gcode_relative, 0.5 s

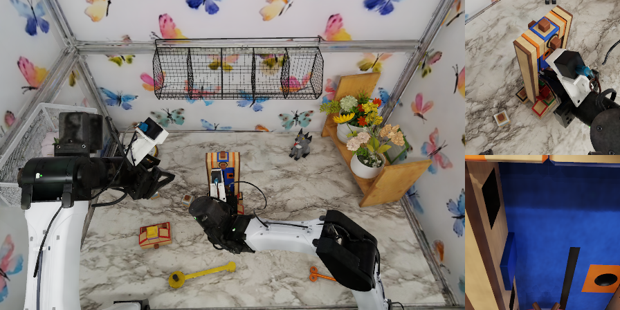R 352 98 166, 96 2 -28, 3 -100 2, 10. L 249 215 387, 54 -55 -64, -71 -70 0, 53. Camera -120 62 867, 65 0 -76, -1 -100 0

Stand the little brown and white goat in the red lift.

T1 G91 G1 X-2.9 Y-6.1 Z-8.2 A-0.1 B-0.4 C-0.1 S4.1
T2 G91 G1 X0.0 Y0.0 Z0.0 A0.0 B0.0 C0.0 S53.6
